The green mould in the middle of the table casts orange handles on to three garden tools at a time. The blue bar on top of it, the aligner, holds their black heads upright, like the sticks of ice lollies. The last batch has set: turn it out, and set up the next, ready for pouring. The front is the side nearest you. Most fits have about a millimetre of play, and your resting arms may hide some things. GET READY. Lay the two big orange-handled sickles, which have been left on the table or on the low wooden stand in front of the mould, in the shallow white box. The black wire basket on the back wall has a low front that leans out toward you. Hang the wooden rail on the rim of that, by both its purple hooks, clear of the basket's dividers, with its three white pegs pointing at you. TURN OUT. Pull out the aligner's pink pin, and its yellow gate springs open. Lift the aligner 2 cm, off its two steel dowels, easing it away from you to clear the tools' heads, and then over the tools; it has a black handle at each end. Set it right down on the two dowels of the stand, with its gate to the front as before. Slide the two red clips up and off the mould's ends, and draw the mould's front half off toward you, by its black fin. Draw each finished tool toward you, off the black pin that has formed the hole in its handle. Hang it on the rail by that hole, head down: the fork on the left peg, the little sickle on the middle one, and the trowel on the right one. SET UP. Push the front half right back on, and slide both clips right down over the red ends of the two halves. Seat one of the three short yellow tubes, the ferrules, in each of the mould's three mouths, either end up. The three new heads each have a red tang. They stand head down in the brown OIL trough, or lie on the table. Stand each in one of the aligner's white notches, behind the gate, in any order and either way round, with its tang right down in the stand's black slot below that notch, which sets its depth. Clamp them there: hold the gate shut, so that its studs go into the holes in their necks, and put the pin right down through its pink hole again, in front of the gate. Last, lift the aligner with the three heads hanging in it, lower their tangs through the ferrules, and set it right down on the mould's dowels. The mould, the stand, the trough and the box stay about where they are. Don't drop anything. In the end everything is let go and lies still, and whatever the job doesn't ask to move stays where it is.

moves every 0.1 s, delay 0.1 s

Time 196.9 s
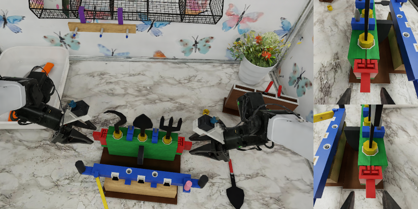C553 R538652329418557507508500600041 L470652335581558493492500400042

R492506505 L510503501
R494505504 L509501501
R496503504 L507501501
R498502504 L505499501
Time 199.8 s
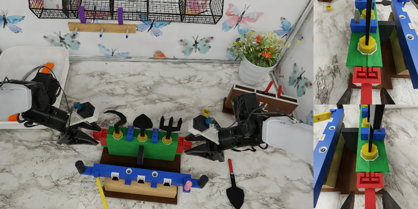C553 R535653330418556507509500600041 L473653336581558493492500400042

R500502502500501498460 L500499500500500500460
R501502502500501498460 L500499500500500500460
R501502502500501498481 L500499500500500500480
R501502501499501499489 L500499500500500500489
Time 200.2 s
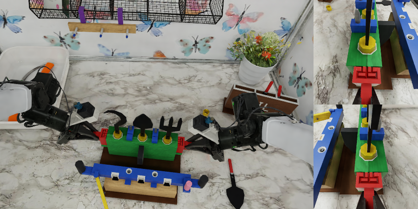C553 R535653330418556508509499600012 L473653336581558493492500400012

R500502501499501499489 L500499500500500500489
R500502501499501499489 L500499500500500500489
hold
hold
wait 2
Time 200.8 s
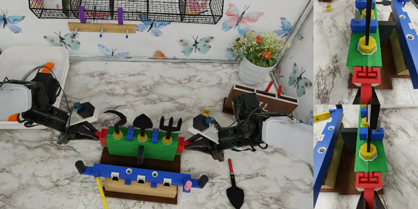C553 R535653330418556508509500600012 L473653336581558493492500400012

R500501504500498499490 L499499502500499500490
R500500508501496500490 L499500503500497500490
R499500512501495500490 L499500504500496500490
R499500515501495500490 L498500506501495500490
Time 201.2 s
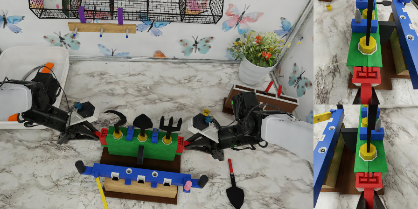C553 R535653330418557505508501600012 L473653336582558493492499400012

R499500519502495500490 L498500507501495500490
R499500522503495500490 L497500508502494500490
R498500523504495500490 L497500509502494501490
R498500523504495500490 L497500511503494501490
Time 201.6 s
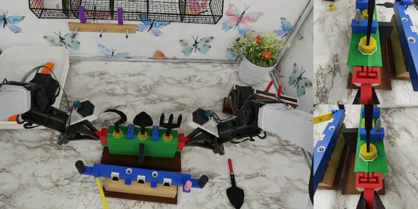C553 R535653333417556500503504600012 L473653336582557495496497400012

R497501523505495500490 L497500512503494501490
R497501524505495500490 L497500512503493501490
R497501525506495500490 L497501513504493501490
R497501525506495500490 L496501514504493501490
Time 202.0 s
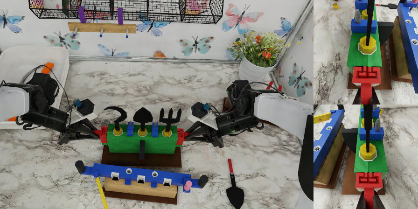C553 R535653337418556495498506600012 L473653337582557498501496400012

R496501525507495500490 L496501514505493501490
R496501526507494501490 L496501515505493501490
R496501527507494501490 L497501516505493501490
R496501527507494501490 L497501516505493502490
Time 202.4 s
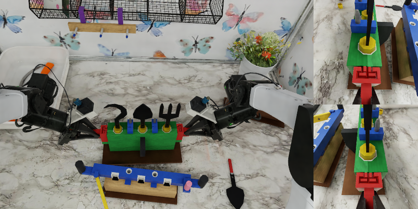C553 R535653342418556491494507600012 L473653338583556501505494400012

R496501526508495501490 L497501517506493502490
R495502526508495501490 L496501517506493502490
R496502522508496501490 L496501516506495502490
R496502522508496501490 L496501517507495502490
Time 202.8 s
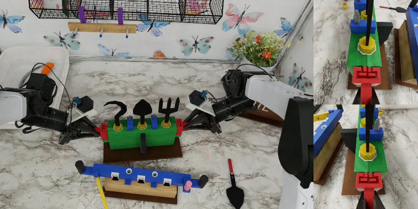C553 R535653346418556487489507599012 L473653339583556504510493401012

R496502521508496501490 L496501516507495503490
R495502521508496501490 L496501516507494503490
R495502522508496501490 L496501517507494503490
R495502522508496501490 L496502517507494503490
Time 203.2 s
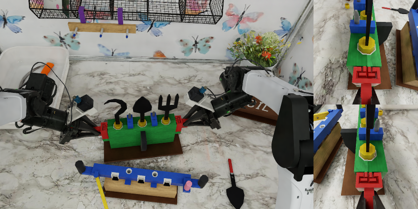C553 R534653349419556484486507599011 L473653339583556506512493401012

R495502522508496501490 L495501518507494503490
R495502518508497501490 L495502517508495503490
R496502515508498501490 L495502516508496503490
R496502513507498501490 L495502515508496504490
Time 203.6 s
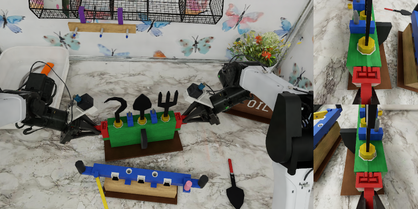C553 R534653351419556482483507598012 L473653340583556508515492401012

R496502513507499501490 L495502515508496504490
R496502513507499501490 L495502515508496504490
R496502513507499501490 L495502515508497504490
R496502513507499501490 L495502515508497504490
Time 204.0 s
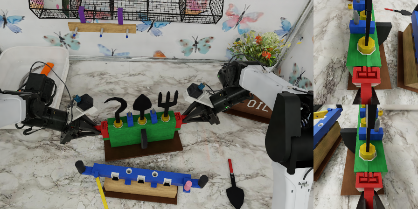C553 R534653352419556482483507598011 L473653340583555508515492401012

R496502513507499501490 L495502515508497504490
R496502512507499501490 L495502516508497504490
R495502514508499501490 L494501517508497504490
R495502516509499501490 L494501519509497504490
R494501518509499501490 L493501521510497504490
R493501520510499502490 L493501523511497504490
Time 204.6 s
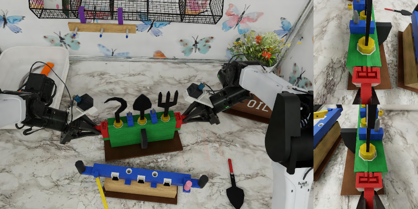C553 R534653352419556482483507598011 L473653340583555508515492401012

R493501522511500502490 L493500525511497504490
R493501522511500502490 L493500526512497504490
R492500523512500502490 L493500527512497504490
R492500525512500502490 L492500529513497504490
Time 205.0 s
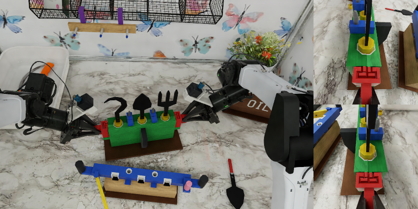C553 R534653353419556482482506598011 L473653341583556509515493401012

R492500523511500503490 L492500528513497504490
R493500522511500503490 L493500527512497504490
R493500519510500503490 L493499525511498504490
R493500518509500503490 L493499524511498504490
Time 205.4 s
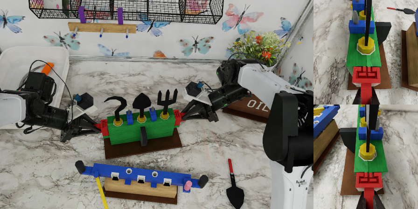C553 R534653354420557483482503598011 L472653342582556510515495401012

R493500518509500503490 L493499523510498504490
R494499517508500503490 L494499522510497503490
R494499517508500503490 L494499521509497503490
R494499516508500503490 L494499521509497503490
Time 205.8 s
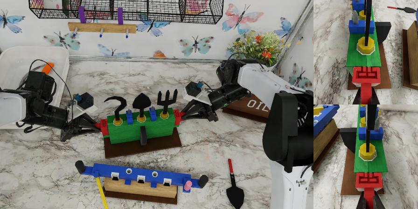C553 R533653355420557484482503598011 L472653342582556510515497401012

R494499516508500503490 L494499521509497503490
R494499515508500503490 L494499521509497503490
R495500512506500502490 L495499516507498502490
R496500510505500502490 L496499513505498502490
R497500508504500501490 L497500510504499501490
R498500506503500501490 L498500507503499501490
R498500504502500501490 L498500505502499501490
R499500503501500500490 L499500502501500500490
R499500501 L499500501
hold
hold
L498500501
L498500501
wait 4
R499500502
R499500502
R500501501502500500519 L501500500501497501519
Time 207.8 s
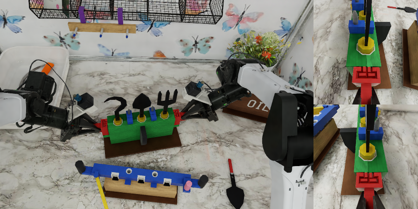C553 R533653355420557484482502598011 L472653342582556511515497401012

R501501500503499500519 L502500499502494502519
R500501501503499500516 L502499500502494503516
R500498500 L501495505504495503500
R501497499 L500492509505497503500
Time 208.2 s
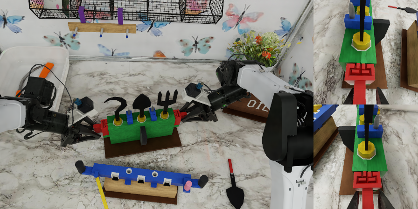C553 R533654355420557485482501598029 L472654340582556512519495402030

R501497498 L499495508504498503500
R501497498 L498497505503499503500
R501497498 L498497505504499503500
R501497498 L499497505504499503500
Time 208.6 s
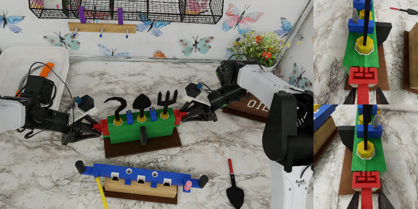C553 R533654355419557485482500598029 L473654341582556514520496402030

R501497498 L499497505504499503500
R501497498 L498498504503499503500
R501497498 L498498504503499503500
R501497498 L498498504503499503500
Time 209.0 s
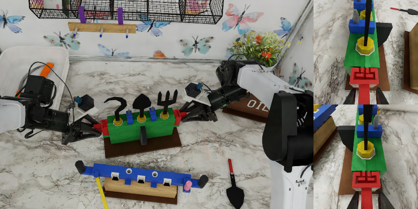C553 R533654355419557485481500598029 L473653341582556514520496402030

R501497498 L498498504503499503500
R501497498 L498498504503499503500
R500497498 L498498504503499503500
R500497499 L499498503503499503500
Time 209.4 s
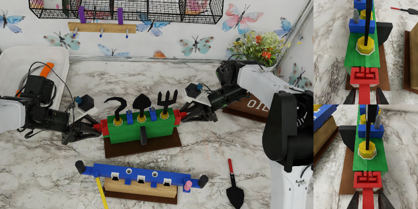C553 R533654355420557484481500598029 L473654342581556515520496402030

R500497499 L499497503503499502500
R500497500 L500497502
R500497499
R500497500
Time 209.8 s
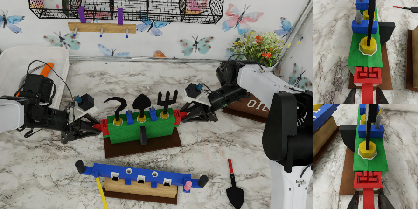C553 R533654355420557484481500598029 L472653342580557517521499402030

R500497500
R500497500
R500497500
R500497500
R500497500
R500498500
R500498500
R500498500
R500497500500500500470 L500500500500500500470
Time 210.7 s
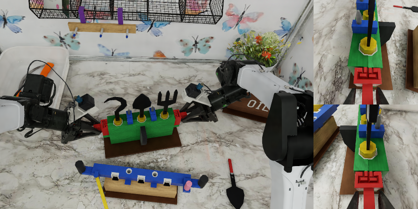C553 R533654355420557484481500598029 L472653342580558517521500402030

R500497500500500500470 L500501500499500500470
R500497500500500500488 L500501500499500500488
R500497501501500500489 L500500500500500500489
R500498501501500500489 L500500500500500500489
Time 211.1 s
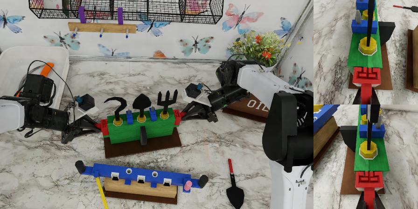C553 R533654355420557484481501598012 L472653342580558517521500402012

R500498501
R500498501
R500498501
R500496501500501503490 L500497500501501497490
R499495501499501507490 L500494500503503494490
R499488500499501507490 L500488500503503494490
R499483500498501507490 L501482500503503494490
R497476500498501507490 L501476500503503494490
R497472499498501506490 L501469500502503494490
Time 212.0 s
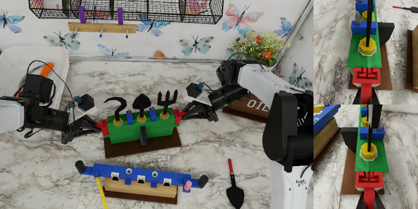C553 R534653355419557484480500598012 L472652342581557517521500402012

R498471499498501506490 L501466500502503495490
R498470499498502505490 L501465500502503495490
R498468499499502505490 L501466499502502495490
R498467499499502505490 L501466500501502495490
